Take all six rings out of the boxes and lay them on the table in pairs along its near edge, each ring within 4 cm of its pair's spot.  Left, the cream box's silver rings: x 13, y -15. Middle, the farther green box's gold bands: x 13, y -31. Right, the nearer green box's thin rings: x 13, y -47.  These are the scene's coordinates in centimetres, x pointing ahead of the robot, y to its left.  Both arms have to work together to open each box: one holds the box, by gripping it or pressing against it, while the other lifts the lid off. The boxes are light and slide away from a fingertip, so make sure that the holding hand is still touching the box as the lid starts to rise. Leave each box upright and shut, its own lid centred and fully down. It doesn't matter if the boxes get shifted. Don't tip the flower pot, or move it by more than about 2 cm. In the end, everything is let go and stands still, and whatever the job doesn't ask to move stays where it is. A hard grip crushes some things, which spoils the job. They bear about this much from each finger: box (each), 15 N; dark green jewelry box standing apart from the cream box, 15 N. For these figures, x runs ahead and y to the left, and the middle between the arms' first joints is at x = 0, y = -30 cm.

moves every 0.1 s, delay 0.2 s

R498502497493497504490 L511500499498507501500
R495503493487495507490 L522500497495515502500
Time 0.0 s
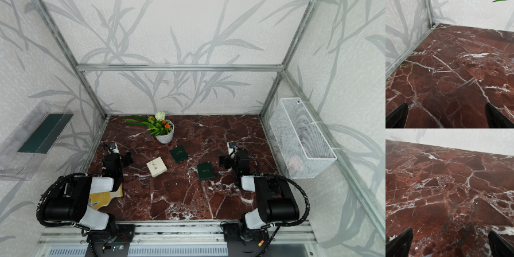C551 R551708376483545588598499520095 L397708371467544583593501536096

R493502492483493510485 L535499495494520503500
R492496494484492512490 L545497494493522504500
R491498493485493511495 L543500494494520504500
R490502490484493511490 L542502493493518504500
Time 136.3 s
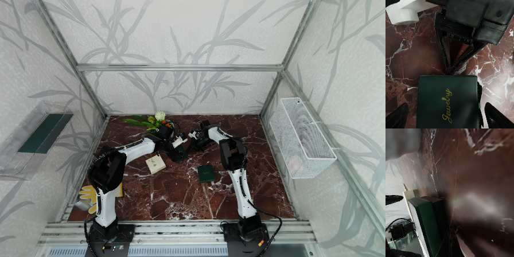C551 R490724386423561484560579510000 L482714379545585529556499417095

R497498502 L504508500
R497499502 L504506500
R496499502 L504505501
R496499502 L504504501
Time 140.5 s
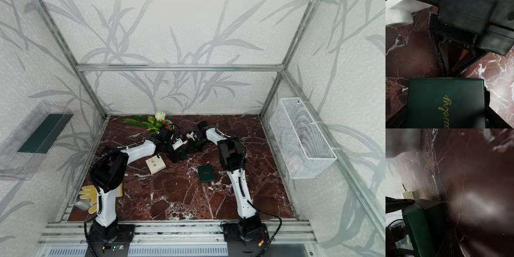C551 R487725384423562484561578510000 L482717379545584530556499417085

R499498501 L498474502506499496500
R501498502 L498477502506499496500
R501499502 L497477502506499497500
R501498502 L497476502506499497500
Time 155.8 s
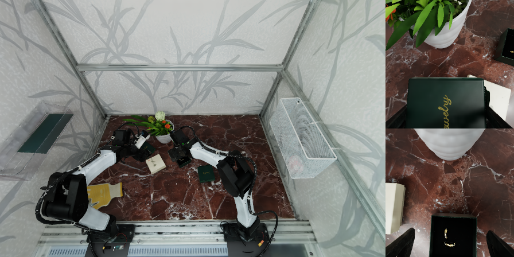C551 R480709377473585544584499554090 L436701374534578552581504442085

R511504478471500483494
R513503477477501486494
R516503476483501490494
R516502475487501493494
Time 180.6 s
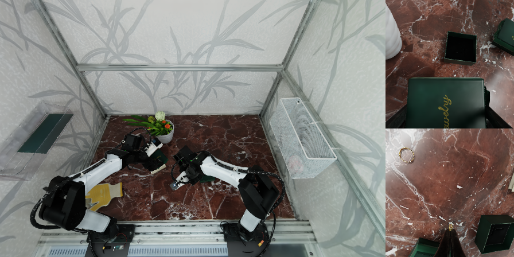C551 R494711332468594509439472574002 L458700359555577533564488424085

R487494474510497519500 L528501513498505493500
R490499464510496520500 L532503517498506493500
R489494474509497517500 L527504512498505494500
R487497482509499518500 L522506512499503495500
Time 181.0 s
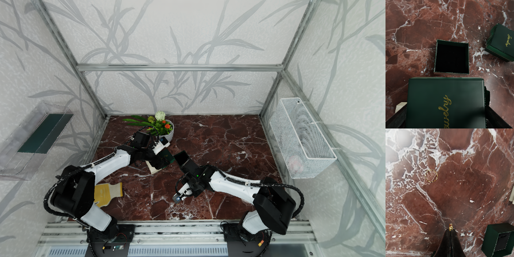C551 R494713321458590513439462570002 L467703362559576527559483421085

R486501487510500518500 L517507513500502496500
R490507483509499517500 L516509515500501496500
R488500489508499515500 L513507511500501497500
R485495500507501514500 L513506510
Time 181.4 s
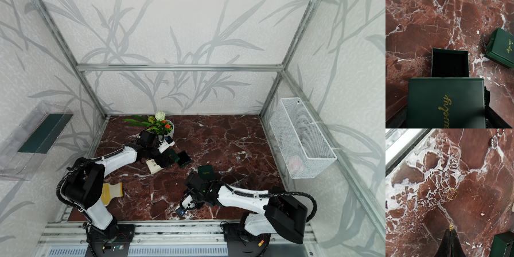C551 R495718311450585515441454566002 L472706365561575524556480420085

R484495505506501513500 L513504510501501497500
R487500504505501511500 L513505512501501497500
R491504501504500508500 L511506510
R491501501504500507500 L509504508
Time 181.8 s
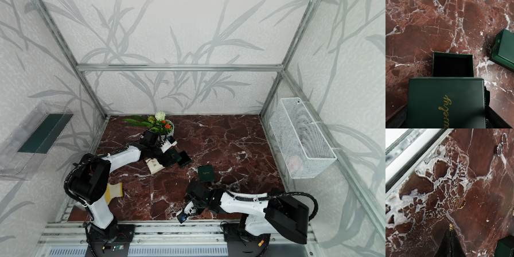C551 R494721309444581517444448564002 L474710368562575524556480419085

R491498502504500508500 L509502507
R491497502504500508500 L509502507
R493499502503500507500 L509504508
R493499501503500506500 L509506508
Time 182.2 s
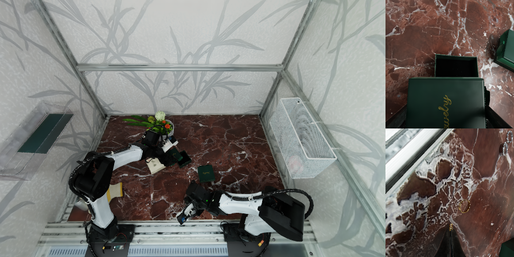C551 R493724309443580518445446564002 L475711370562574524556480419085

R495500500502500505500 L509505506
R497500499502499504500 L508502504
R499500498501499503500 L507499503
R500500498 L506498503
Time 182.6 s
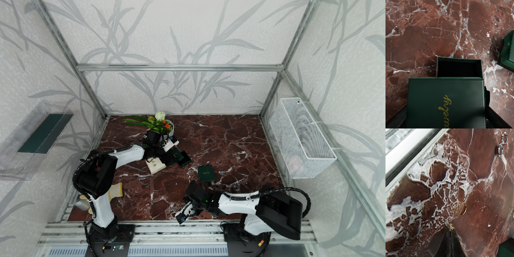C551 R491724309441578520446444563002 L476713371562574524556480419085

R500500498 L505499503
R500500498501499503515 L505499503
R500500498501499502515 L504499502
R499498498501499502509 L503500500
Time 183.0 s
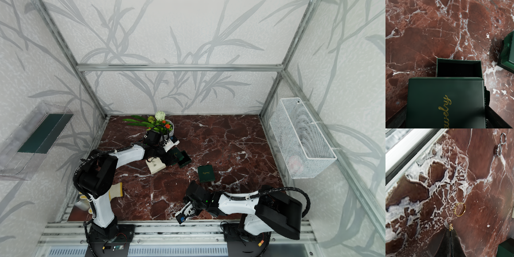C551 R491724310441578520447443563005 L477713372563574525556480419085

R498498499 L502500499
R499498499
R499498499
R499498499
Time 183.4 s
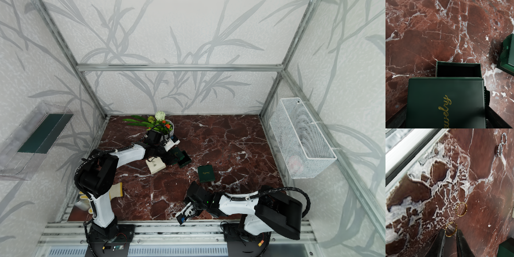C551 R492725309440577520447442563016 L478713372564573524555479419085

R499498499
R499498499
R499498500
R499498500
hold
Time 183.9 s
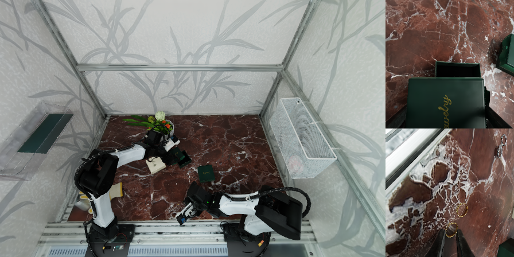C551 R491725309439577520447442562016 L478713372564573524555479419085

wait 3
R504494499 L504503499
R508489498 L508506498
R514481496 L512506498
R519479494 L514504499
R518479496498501497500 L513502501
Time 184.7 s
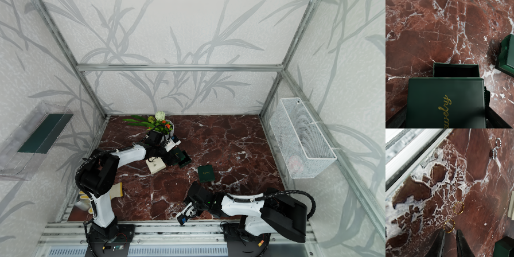C551 R492721309438576520448441561016 L480714371564573523554478419085

R515479499497501496500 L512500504502497500500
R518483513497501495500 L509500505502497501500
R522482526498501497500 L507501505502497501500
R522487527 L504501505501497502500
